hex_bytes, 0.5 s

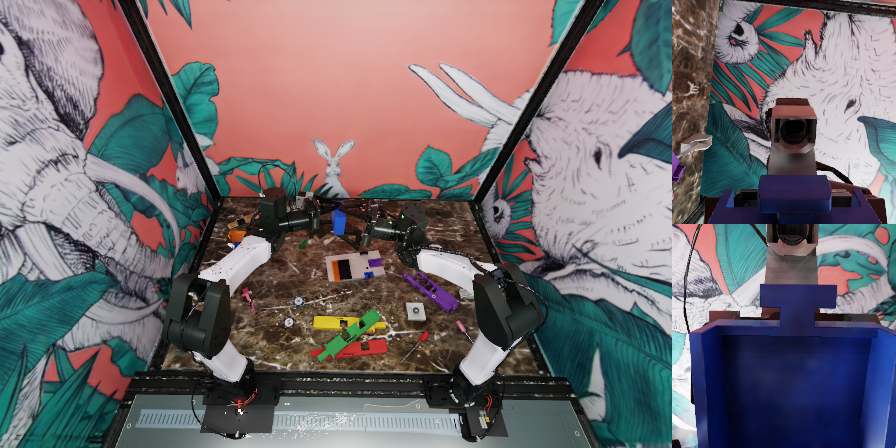R 24 572 487, -98 -7 17, -9 99 -12, 91. L 8 582 525, 93 12 34, 7 -99 14, 64. Camera 874, 1 77 64, 100 -1 0

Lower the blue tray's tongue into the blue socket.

8038097FC8018058041418008058007FC8008177DC
